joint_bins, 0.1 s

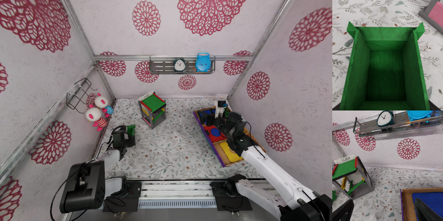R joints 17 61 44 4 -8 12, 353 -172 292, 89 40 -21, 36 -91 -20, 92. L joints 5 77 20 10 0 -2, 308 339 34, 69 7 -72, 11 -99 0, 77. Camera -61 61 800, 64 0 -77, -1 -100 0

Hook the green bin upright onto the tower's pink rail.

128 128 128 128 128 128 255 131 126 133 120 134 135 186
